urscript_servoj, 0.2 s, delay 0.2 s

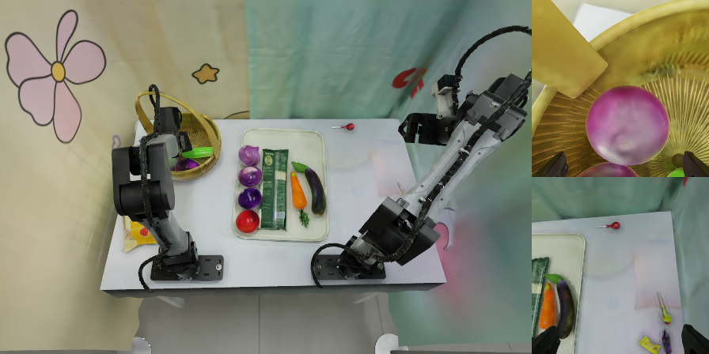R joints -44 77 98 -84 -29 -35, 251 -358 332, 61 7 -79, 0 -100 -9, 93. L joints 8 96 50 -9 -16 -8, 388 331 69, 51 35 -78, 40 -90 -14, 87. Camera -199 30 902, 49 -2 -87, -1 -100 2
servoj([-0.7664, 1.3502, 1.7047, -1.4646, -0.4982, -0.6094]) # right
rq_move(1) # right
servoj([0.1378, 1.6749, 0.8772, -0.1548, -0.2872, -0.1417]) # left
rq_move(18) # left

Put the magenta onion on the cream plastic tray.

rq_move(0) # right
servoj([0.1723, 1.8382, 0.9247, 0.0013, -0.2500, -0.1339]) # left
rq_move(15) # left
